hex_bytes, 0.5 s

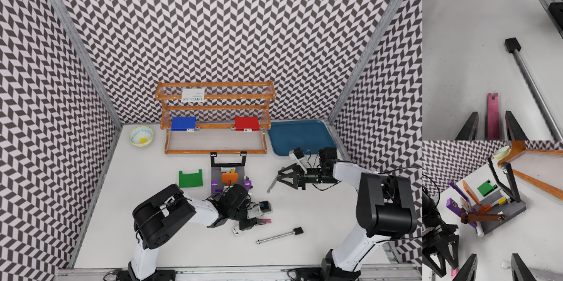R 256 764 442, -92 34 21, 34 42 84, 40. L 175 846 304, 83 56 1, 0 3 -100, 32. Camera 875, -2 77 64, 100 2 0

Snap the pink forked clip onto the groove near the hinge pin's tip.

8008008008008008009127FF7FF7FE800800800A93
